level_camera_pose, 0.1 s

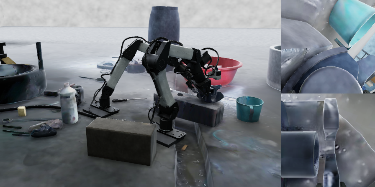R 349 400 1232, 45 88 13, 25 2 -97, 18. L 358 398 1338, 70 57 -43, 68 -72 15, 68. Camera 558, 0 31 95, 100 0 0
R587600558545588513525502403018 L590599584570557457568428515068

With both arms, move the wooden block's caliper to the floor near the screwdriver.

R588602559543589514525503403005 L590600585571558459568428515055
